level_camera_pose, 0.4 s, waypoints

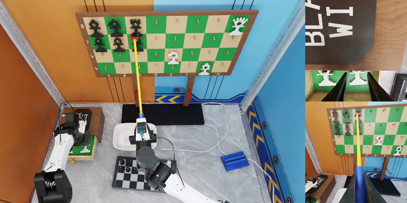R -49 721 409, -8 -8 99, 100 -1 8, 18. L -373 1031 457, -1 96 27, 100 1 0, 45. Camera 1129, -1 82 57, 100 1 0
R488680352492492599600499508018 L407758364499596527600501500045

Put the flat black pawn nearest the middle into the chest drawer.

R488680353493492599600498506000 L407745359499594535600502498046
